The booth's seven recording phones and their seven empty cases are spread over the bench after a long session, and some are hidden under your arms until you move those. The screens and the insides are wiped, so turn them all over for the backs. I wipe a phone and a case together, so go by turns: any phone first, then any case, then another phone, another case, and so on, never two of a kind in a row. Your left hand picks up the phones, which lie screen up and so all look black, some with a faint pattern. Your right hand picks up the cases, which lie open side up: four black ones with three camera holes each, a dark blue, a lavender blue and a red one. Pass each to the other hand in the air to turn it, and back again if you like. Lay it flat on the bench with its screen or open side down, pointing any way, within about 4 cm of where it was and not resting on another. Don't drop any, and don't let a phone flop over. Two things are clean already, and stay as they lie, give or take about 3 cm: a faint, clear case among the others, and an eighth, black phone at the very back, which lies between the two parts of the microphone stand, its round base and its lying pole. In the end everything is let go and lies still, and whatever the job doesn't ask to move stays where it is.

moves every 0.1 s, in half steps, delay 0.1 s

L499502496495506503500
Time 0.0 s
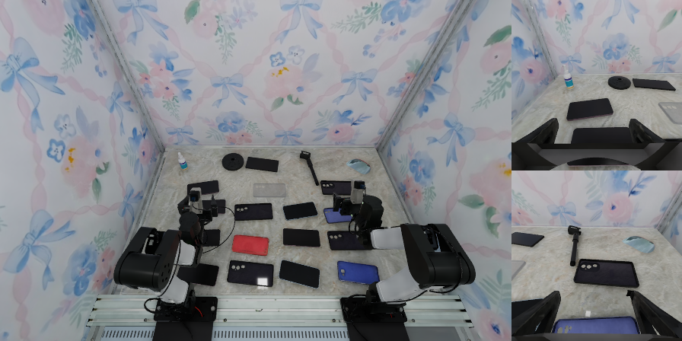C551 R589698380495536593600503504092 L444691379497514599600503502093

L498504491493512507500
L498508477481530517500
L496512467472546527500
L501526453461564535500
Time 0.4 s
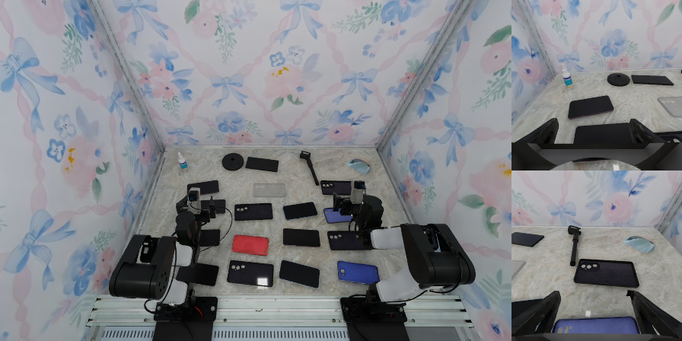C551 R589698380495536593600503504092 L442691378502518598600507497093

L514546448448576539500
L523556443439586541500
L529558434437590541500
L531558424438592539500
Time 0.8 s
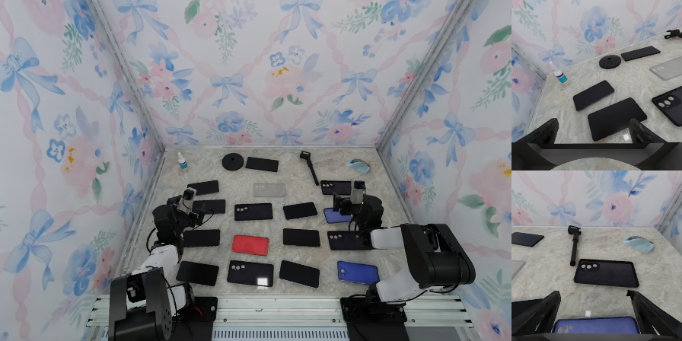C551 R589698380495536593600503504092 L438693373521539590592524468093

L530558414438592537500
L528558408436592535500
L520552402439590533500
L515542399441588534500
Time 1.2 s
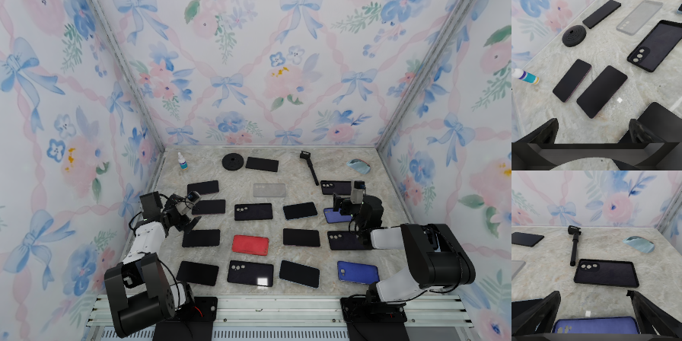C551 R589698380495536593600503504092 L439700365539569561565526429093

L509534400441586534500
L502530403445578534500
L499526406447574535500
L501520419456558526500
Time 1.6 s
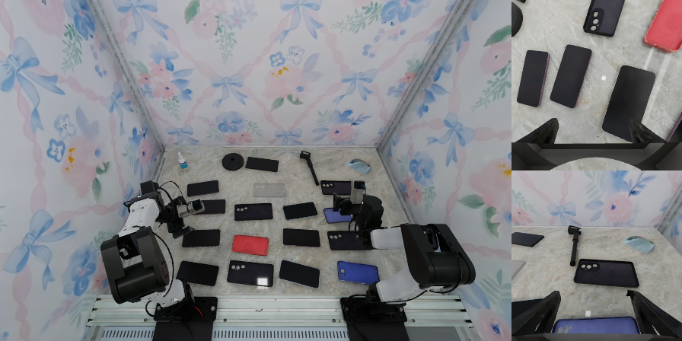C551 R589698380495536593600503504092 L438707354540589522524512404093

L500510433464544520500
L499504451476526510500
L500498465483516505500
L503496474488508500500
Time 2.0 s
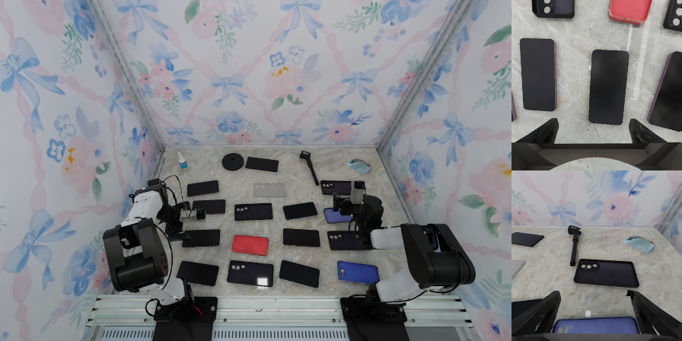C551 R589698380495536593600503504092 L437709348534594506508503400093

L506494481490506498500
L507494483491504496500
L507492485491504496500
L507494487493502497500
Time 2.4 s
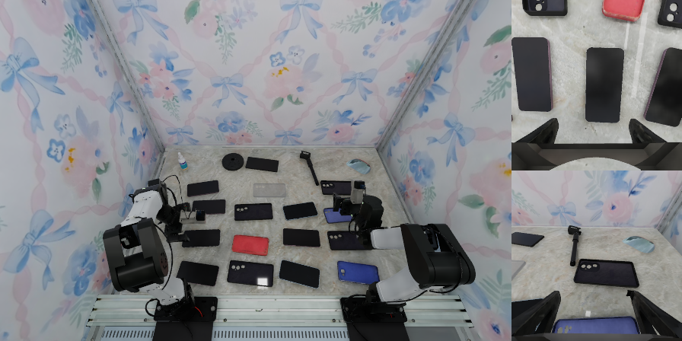C551 R589698380495536593600503504092 L437709346533594503505501400093

L506496489494502497500
L505498493
L503500496
hold
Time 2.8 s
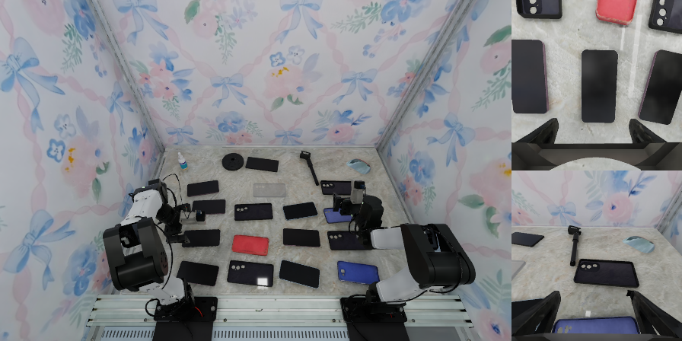C551 R589698380495536593600503504092 L437708344534594500505498400093

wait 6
L514508503
L526518501
L555540498
L577560490500500500500
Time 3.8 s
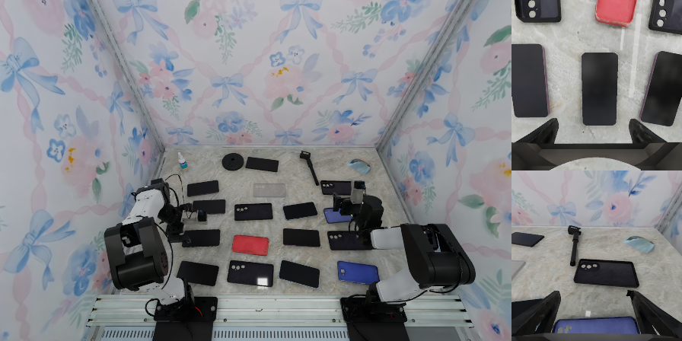C551 R589698380495536593600503504092 L440710345534594499502498400092

L572556493
L554540504504494499500
L526520515508488500500
L510510512506488499500
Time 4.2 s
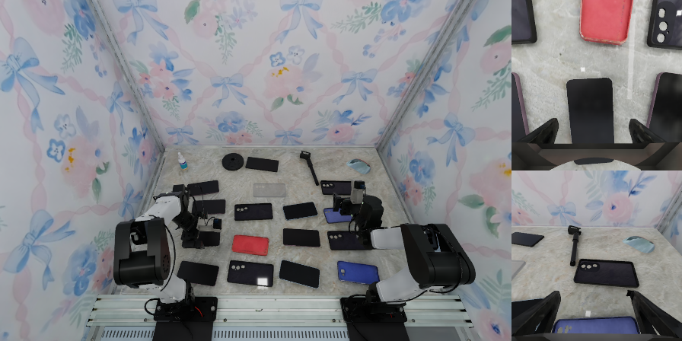C551 R589698380495536593600503504092 L451718342534594496498496400092

L506506503504490499500
L504504499502494498500
L505504495
L505502495
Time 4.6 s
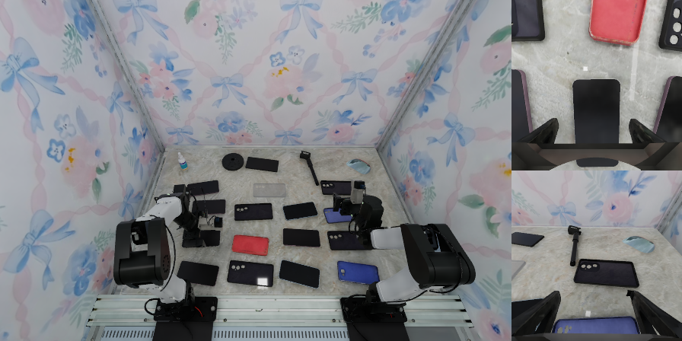C551 R589698380495536593600503504092 L451718344533594499501498400092

L505510497
L504516499
L502522502
L502526502
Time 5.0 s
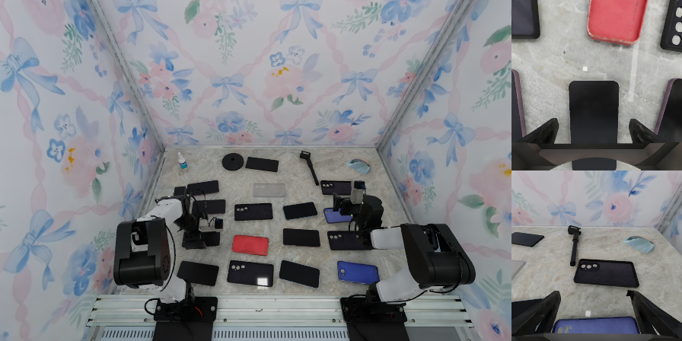C551 R589698380495536593600503504092 L451721343534594499503498400092

L501520504
L502516502
L502510500
L502508498
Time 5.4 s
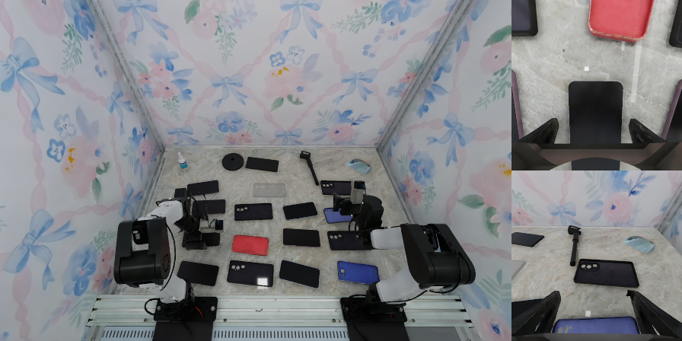C551 R589698380495536593600503504092 L451722344534594501503500400092

L503508496
L503508496
L501506496
L501504496
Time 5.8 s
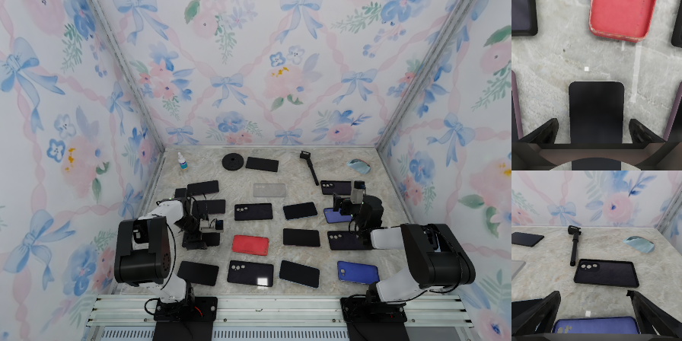C551 R589698380495536593600503504092 L452723344534594501503500400092

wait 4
L500502500
L500504500
L500506500
L500508500
L500504502
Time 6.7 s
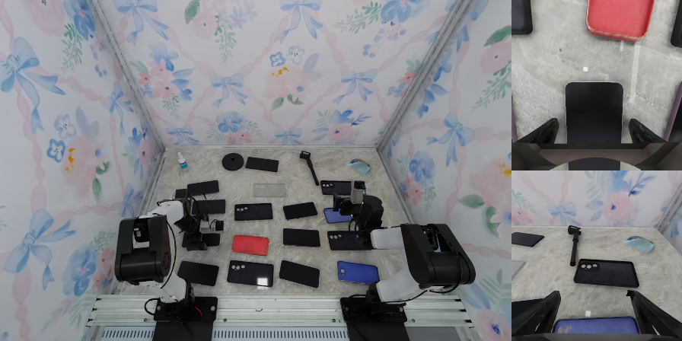C551 R589698380495536593600503504092 L452724343534594499503498400092

hold
hold
hold
L500500502502500500460
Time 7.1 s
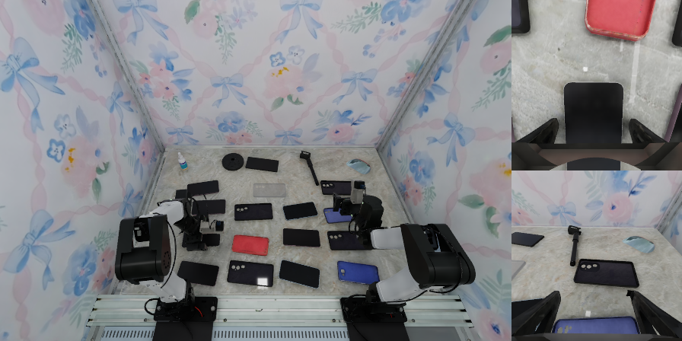C551 R589698380495536593600503504092 L452724343534594499503498400092

L500500502500500500460
L500500502500500500460
L500500502500500500460
L500500502500500500460
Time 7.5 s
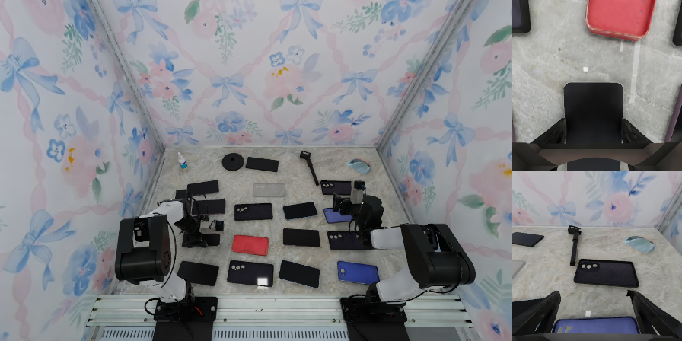C551 R589698380495536593600503504092 L452724343534594500503498400069

L500500502500500500460
R489494496497496507500 L500484502
R477490492493494515500 L500470502
R449470480485486538500 L500432502
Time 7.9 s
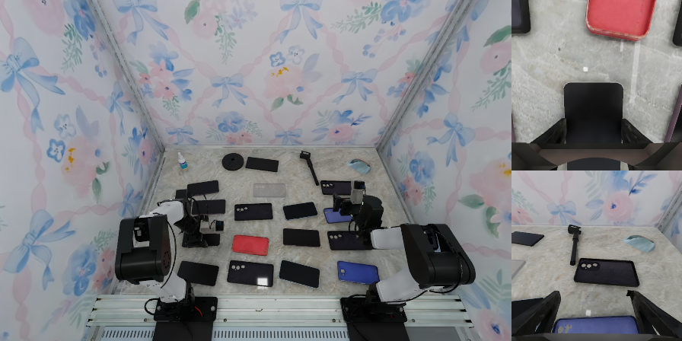C551 R589699379494539592600505505092 L452724343534594499503498400069

R422450473479478559500 L501394506502498500490
R393436466471468578500 L510386520509482498490
R376438458463464589500 L520396526509466494490
R365450448454460595500 L539428532507442483490
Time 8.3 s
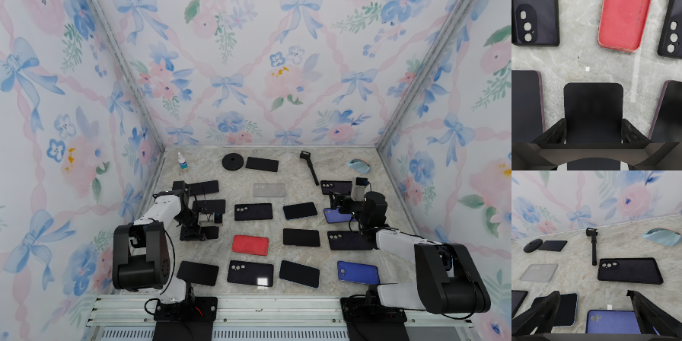C551 R578687375472540587593535514092 L452711347534594505508502400069

R362452442449458598500 L550448546507422473490
R363446440451458601500 L561448562512410459490
R365430440452458601500 L568444574514404450490
R366416442456458602500 L573432575511404439490
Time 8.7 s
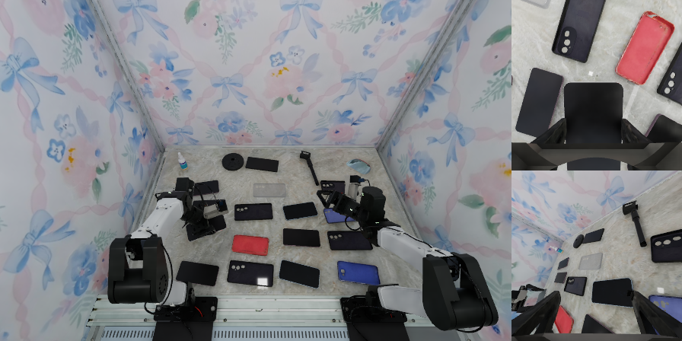C551 R561682368442539572567572516092 L460707351541590516539499408069

R368404447460460602500 L577420578511408431490
R380406455468462596500 L581408576509414422490
R394418456467466587500 L584400575506422416490
R429434466478474565500 L590396584501432411490
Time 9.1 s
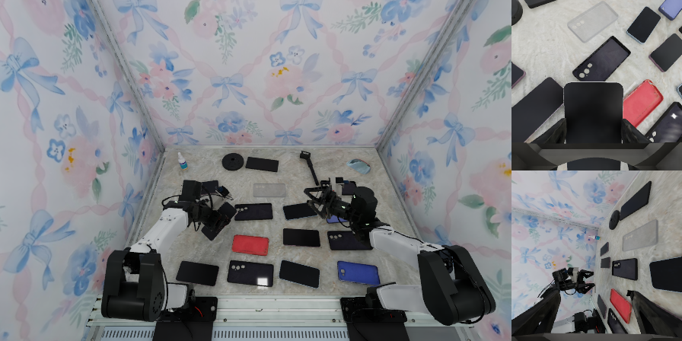C551 R543672362417518553524597505092 L472701358552577535572482433069

R454438475489484547500 L597396591499438406490
R478448488500490531500 L607394593494448403490
R490466490503494517500 L613400591490456400490
R495482493502496509500 L616396577485466397490
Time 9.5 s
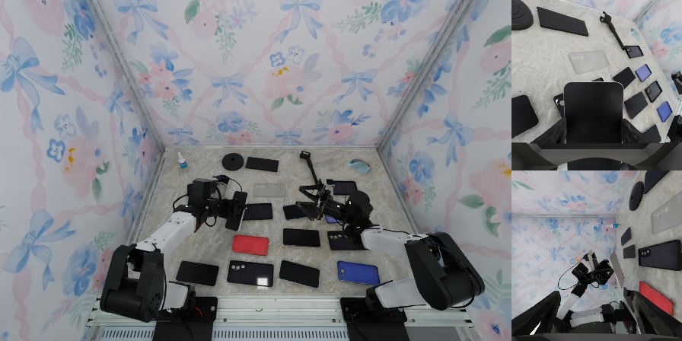C551 R537666359411502545502600498092 L488693367567558547575447459069

R495490493503498505500 L616386565483474395490
R497492493 L614376542480484392490
R497494493 L613368527476490392490
R497496495 L600370507475500398490
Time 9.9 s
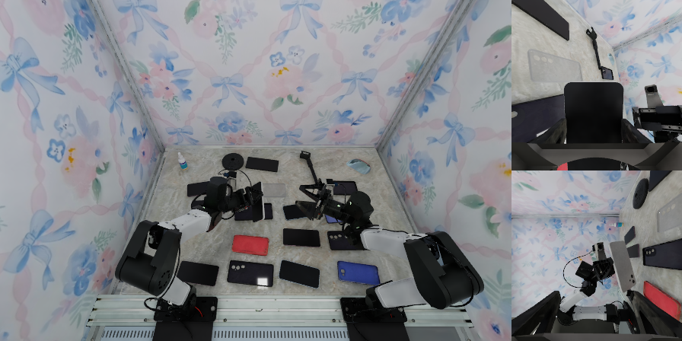C551 R537664359411500545499600498092 L507688373580536548548414484069

R496498497 L591370493475506404490
L561382491486506424490
L538392493495504440490
L516406499508500459490
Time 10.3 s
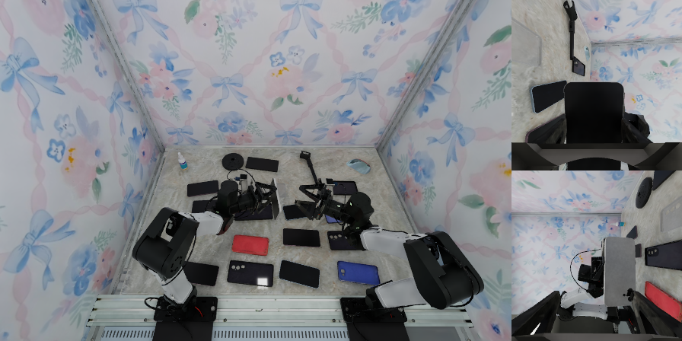C551 R536664358410499544498600499092 L522680370590514541513401505069

L506422503513498472490
L501436504516496481490
L499444504517496485490
L499446504519496487490
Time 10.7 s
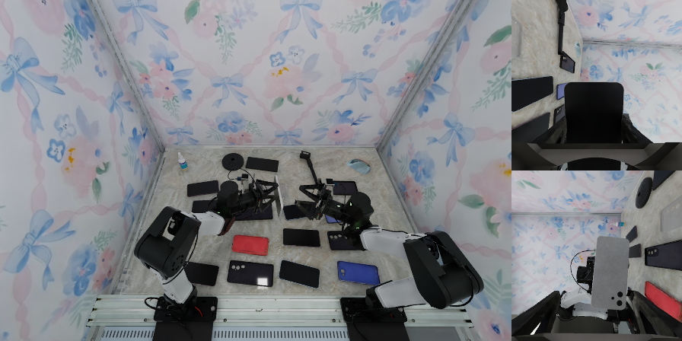C551 R536664358410499544498600499092 L523675370591507541504400509069

L499448506521496488490
L499450506519496487490
L497456506516496489490
L497466504514496492490
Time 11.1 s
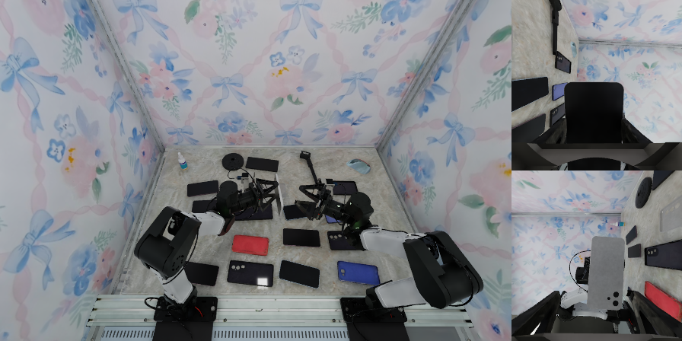C551 R536664358410499544498600499092 L524672370591503541501400506069

L497476504511498496490
L498484502507498497490
L498490502
L498494502
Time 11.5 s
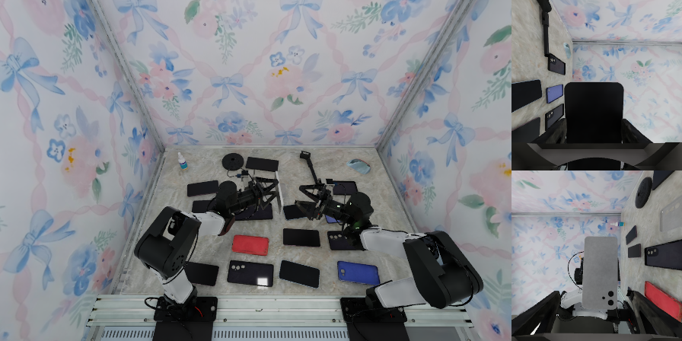C551 R536664358410499544498600499092 L524669371591499541498400501069

L498496500
hold
hold
hold
hold
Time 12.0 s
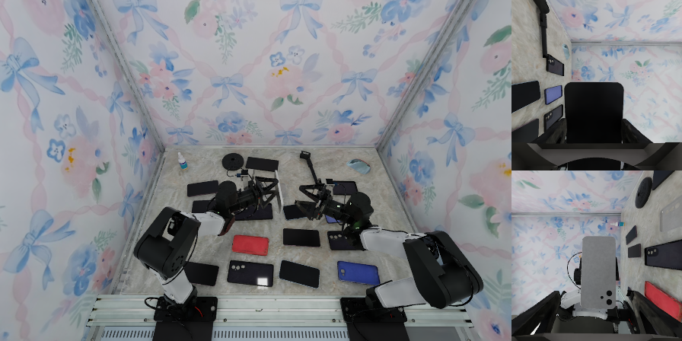C551 R536664358410499544498600499092 L523668371591498542497400500069

hold
L500504500
L500504500
R488502500
R476502499498498500500
R453504499
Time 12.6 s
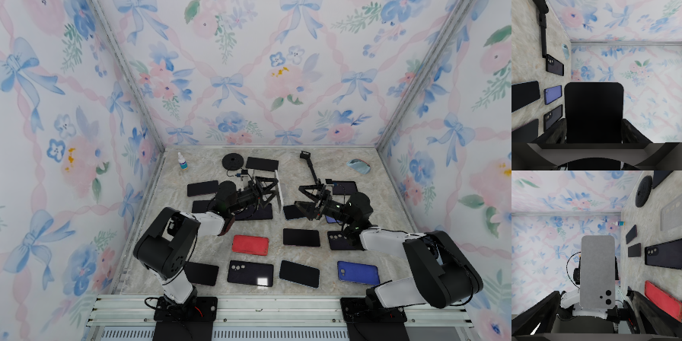C551 R535664358410499543499600499092 L523668371591498542497400500069

R442502507500500500500
R453492513
R472480521506506501500
R492472523507508503500
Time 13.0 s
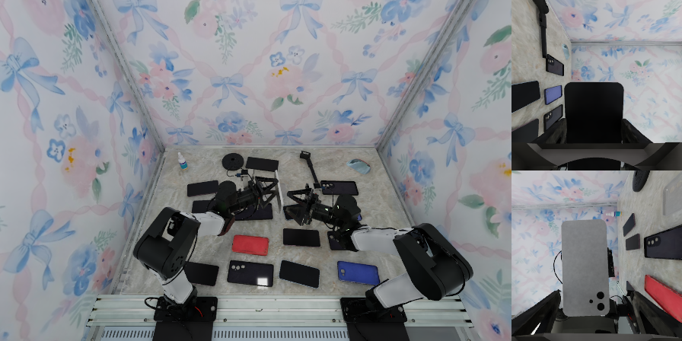C551 R526668355408503539500600494092 L523668371591498542497400500069

R498476520507508503500
R499480516506506503500
R499480516506504503500
R499480514506504503500
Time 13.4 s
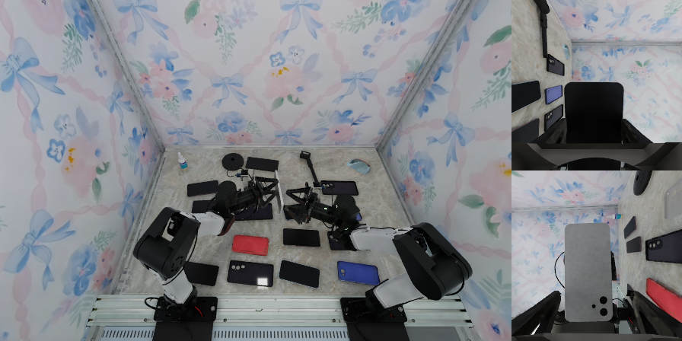C551 R526668356409502541500600495092 L523668371591498542498400500069

R499478514506504503500
R488480510506504503500
R478484506
R471492503
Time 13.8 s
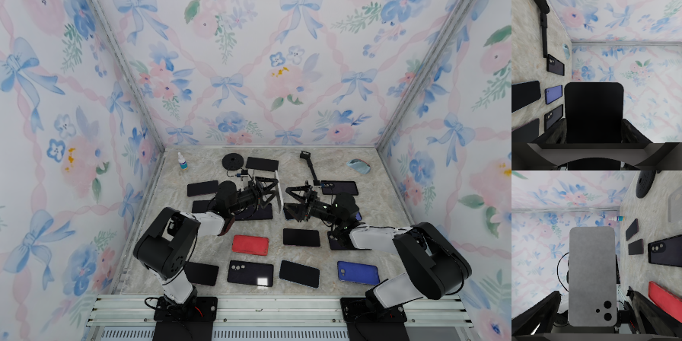C551 R525666357409501542499600497092 L523668371591498542498400500069

R471496503
R483496505
R493494505
R499494506
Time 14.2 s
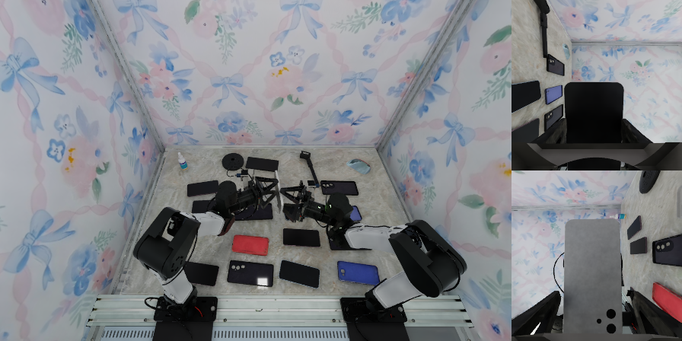C551 R520666357409501542499600497092 L523668371591498542498400500069

R499496504
R500496502
hold
hold
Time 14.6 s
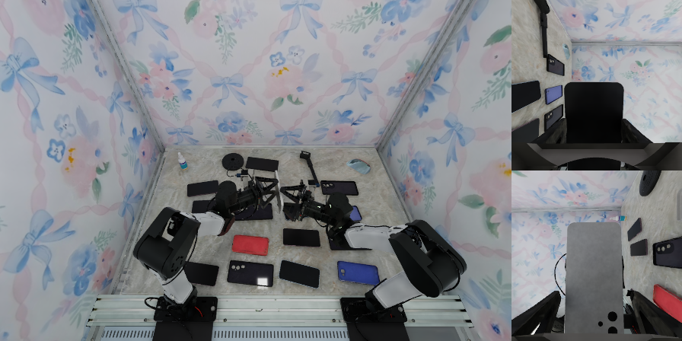C551 R521666358410500543499600497092 L523668371591498542498400500069

hold
R498498500500498500460
R498498500500498500460
R498498500500498500460
R500500498500498500460
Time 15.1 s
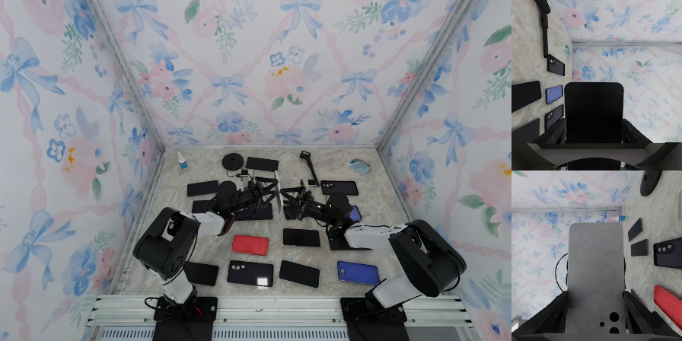C551 R520665358410500543499600498069 L523668371591498542498400500069

R500500498500498500460
R500500498500498500460
R500500500 L500498500500500500524
L500498500500500500524
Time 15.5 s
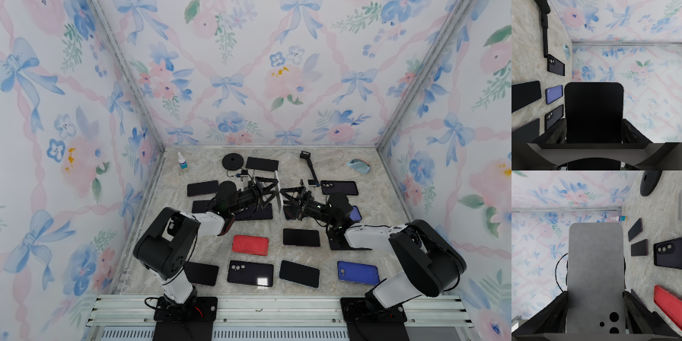C551 R520665358410500543499600498069 L523668371591498542498400500070

L493498497500500500521
R500492500 L487502493
R500488498 L461506480
R502488500 L437506468
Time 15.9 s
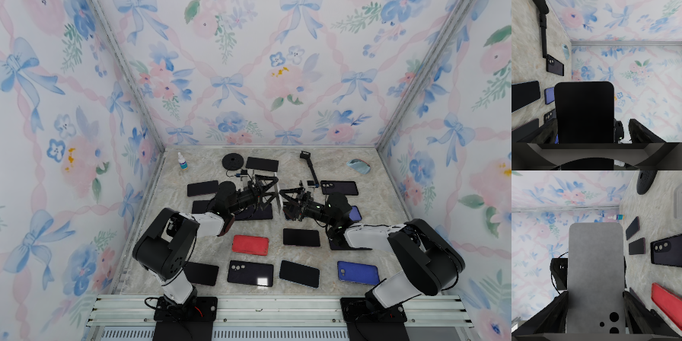C551 R520667358409502542500600496069 L523668370591498542498400500091

R500488500506500501490 L409502473498496502500
R496488499506500499490 L399496483498494502500
R477486494518490489490 L391488516496484501500
R457484490528482481490 L386486544491476502500
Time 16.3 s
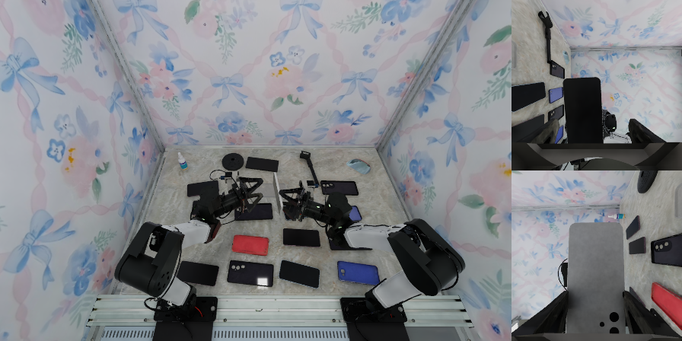C551 R520667358409502541500600497069 L508664368588495548496400496091

R426486480543466467490 L370484561487468502500
R406496468551454455490 L361480569486462501500
R397518462555448445490 L351466566488458500500
R396542458557446437490 L347458557488458500500
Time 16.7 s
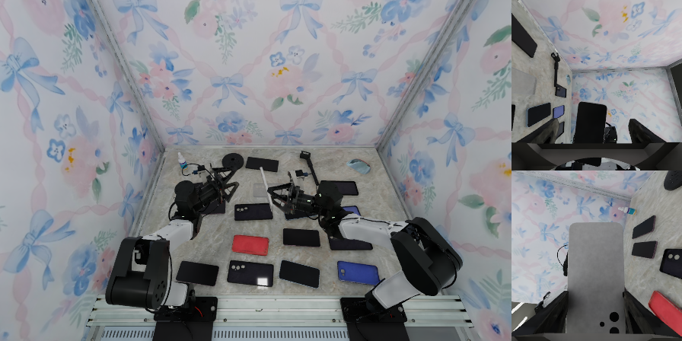C551 R508659356404505528511597521069 L484657379576494565498400494091

R399570454555444433490 L344460540486458497500
R403586453556444431490 L340462529484456497500
R409602452556444429490 L365474515483464495500
R414610451556444429490 L389482506483470495500
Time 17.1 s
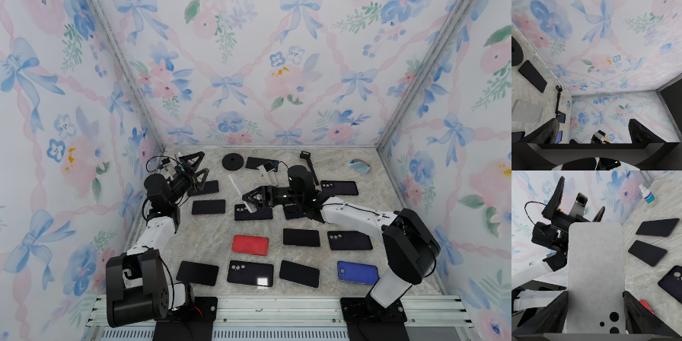C551 R489661352404526507525579556069 L456647386555493583500400492091

R417624454558444430490 L434498504483484493500
R423632457560446430490 L465510504485492493500
R429646458560446428490 L487516504487498493500
R432652459560446428490 L493514505489500494500
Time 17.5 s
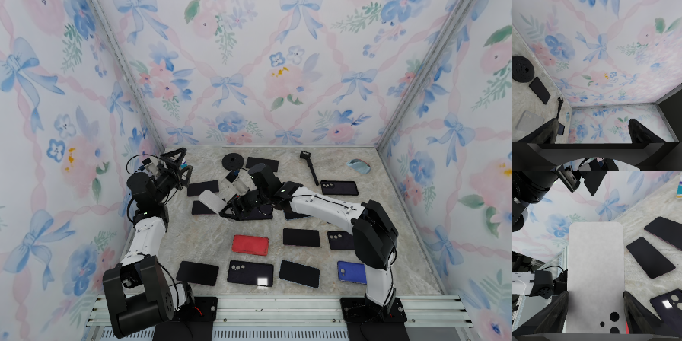C551 R470674346415552495525548584069 L445644387546494589500400494091

R438654462558448430490 L493512503489500496500
R446654463556450431490 L493510503491500496500
R469648472544460439490 L493510505491500496500
R486644479534468447490 L495506503494502497500
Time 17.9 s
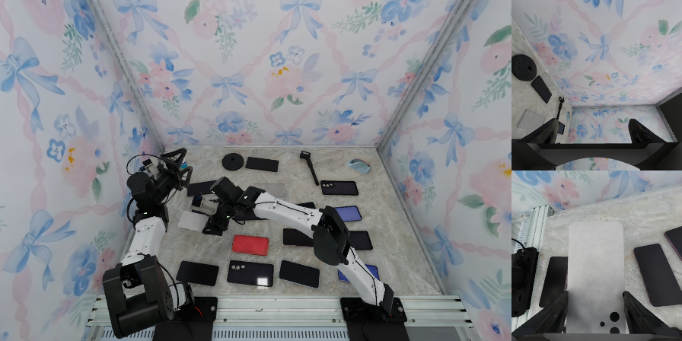C551 R453693341433574496509513599069 L444645387545496589499400496091

R512628490518482461490 L497504504
R519610497508490471490 L500504502
R523580498500496480490 L500506502
R518558499498500487490 L499506504
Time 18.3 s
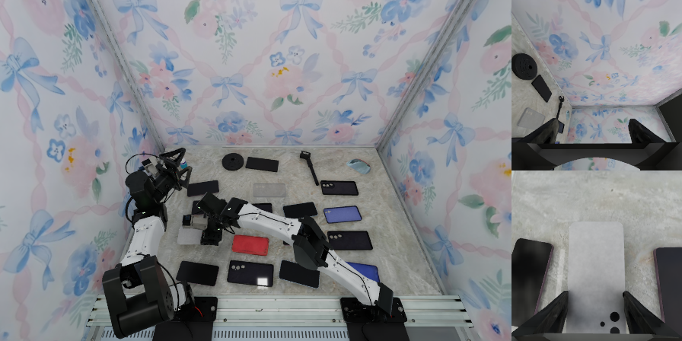C551 R450711340446584499499500600069 L444645387546497589498400498091

R515544497498500489490 L499506504
R513538496498500491490 L499504504
R515538495496500491490
R516542493494500491490
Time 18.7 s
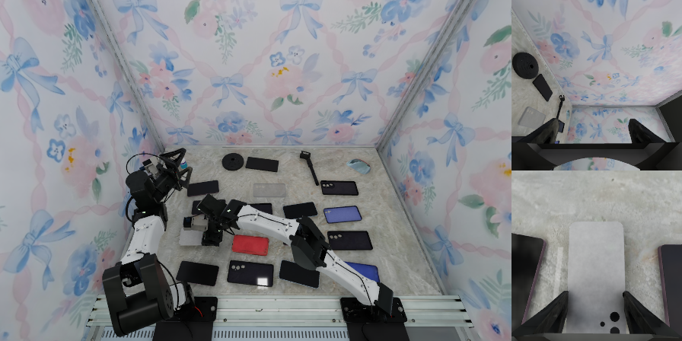C551 R450713340446584500499499600069 L444646387546498589498400499091

R518542491494500491490
R518544491494500489490
R520542490492500488490
R518536491494500491490
